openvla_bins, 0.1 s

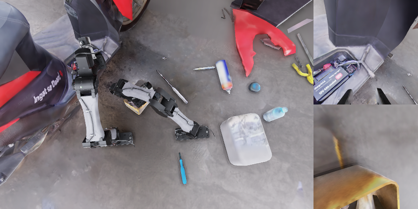R -76 -19 1287, 46 21 86, 61 63 -48, 19. L -278 -226 969, -8 -64 77, 98 -20 -7, 32. Camera 1298, 0 -27 -96

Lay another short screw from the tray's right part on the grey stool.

128 128 128 128 128 128 51 128 128 128 128 128 128 89
